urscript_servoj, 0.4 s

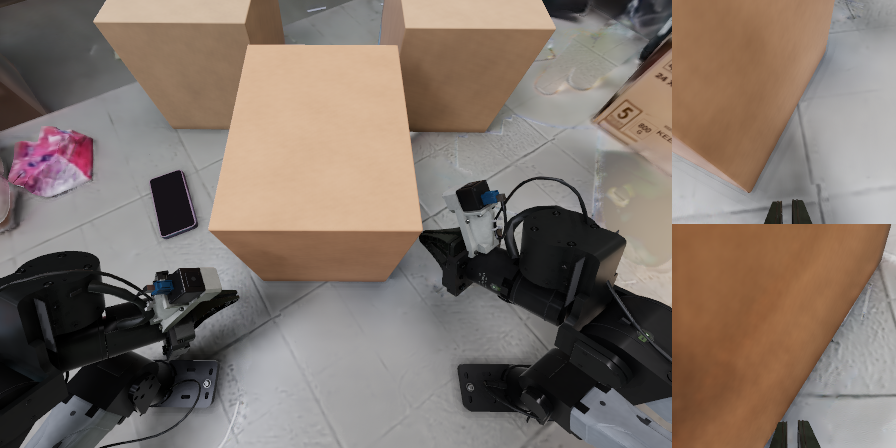R joints 33 43 24 -15 -8 7, 221 -142 141, 61 56 -56, 56 -81 -18, 7. L joints -20 19 22 -47 35 30, 124 164 135, 37 -74 -56, -90 -44 -2, 7. Camera 58 4 554, 41 0 -91, 1 -100 0
servoj([0.5679, 0.7526, 0.4195, -0.2683, -0.1352, 0.1225]) # right
rq_move(235) # right
servoj([-0.3464, 0.3255, 0.3845, -0.8123, 0.6033, 0.5171]) # left
rq_move(237) # left

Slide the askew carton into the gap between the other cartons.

servoj([0.8131, 0.5015, 0.3201, -0.3926, 0.0091, 0.0683]) # right
rq_move(233) # right
servoj([-0.6619, 0.3085, 0.3465, -0.7203, 0.2097, 0.3629]) # left
rq_move(239) # left
